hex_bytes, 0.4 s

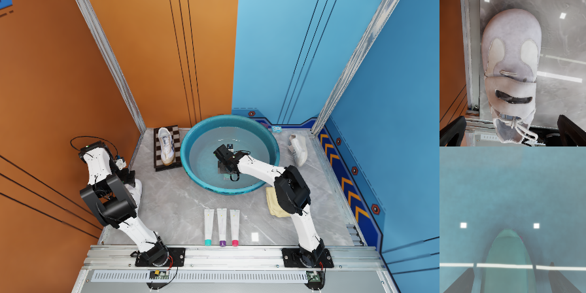R 48 826 533, -1 86 50, 100 1 0, 79. L -445 752 382, 2 100 -9, 98 0 19, 96. Camera 882, 0 77 64, 100 0 0

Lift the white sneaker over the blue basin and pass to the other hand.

92380B5EF7F77F37FD2A0800800800800800800000
